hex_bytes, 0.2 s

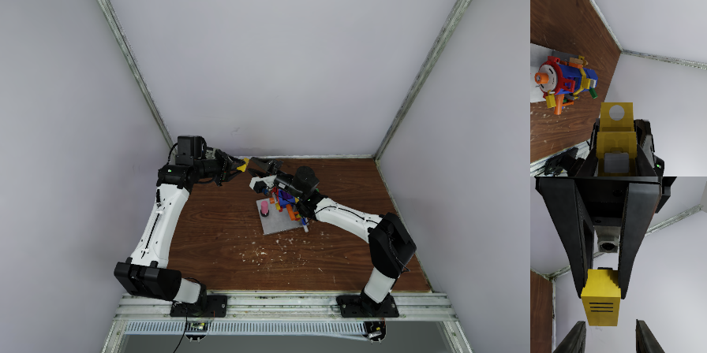R -51 543 503, -86 -19 47, 34 -90 28, 43. L -94 532 489, 76 44 48, 33 -89 30, 28. Camera 910, -1 77 64, 100 2 0

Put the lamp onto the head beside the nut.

7F67F08387FE7F7817886800800800800800800D85
